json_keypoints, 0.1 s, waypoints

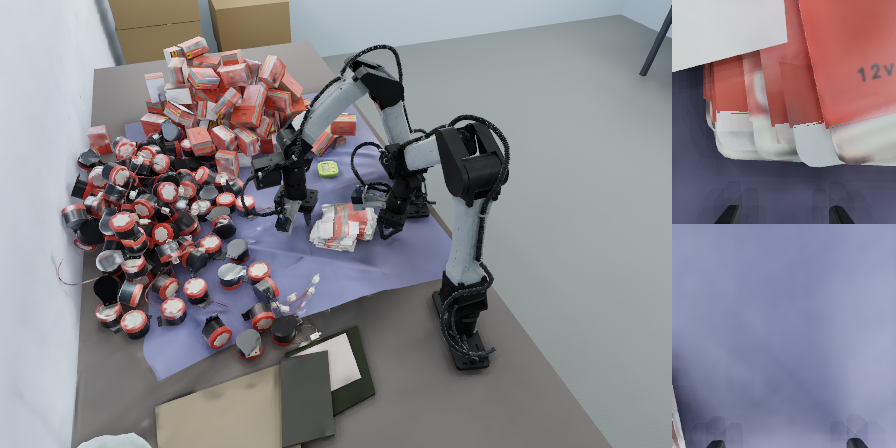R 326 -149 19, -2 -1 -100, 92 -39 -2, 52. L 101 -77 23, 20 -6 -98, -39 -92 -2, 39. Camera 346 787 886, -9 -72 -69, -99 12 0
{"right": {"points": [328.3, -148.5, 139.0, 292.8, -135.3, 19.7, 358.9, -163.1, 18.5]}, "left": {"points": [76.9, -69.5, 140.3, 89.5, -104.5, 22.4, 112.7, -49.8, 23.6]}}

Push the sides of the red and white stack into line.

{"right": {"points": [328.5, -148.8, 140.7, 292.7, -135.8, 21.4, 358.3, -163.5, 20.0]}, "left": {"points": [77.1, -68.7, 139.6, 89.6, -105.0, 21.9, 113.3, -49.2, 22.8]}}
